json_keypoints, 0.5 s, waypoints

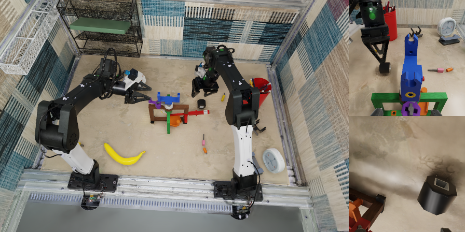R 420 -132 105, -10 28 -95, 28 -91 -30, 63. L 327 96 220, 2 -97 -26, -100 -3 2, 41. Camera -184 -28 946, 49 1 -87, 6 -100 2
{"right": {"points": [431.8, -166.0, 219.4, 407.8, -94.3, 117.4, 431.4, -170.0, 92.5]}, "left": {"points": [324.4, 211.5, 251.4, 296.6, 94.7, 221.1, 357.9, 96.5, 219.6]}}

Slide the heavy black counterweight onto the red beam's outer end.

{"right": {"points": [438.9, -152.2, 194.8, 424.1, -109.5, 76.0, 428.5, -193.5, 75.0]}, "left": {"points": [324.5, 211.5, 251.5, 296.3, 94.6, 221.2, 358.3, 96.5, 219.7]}}
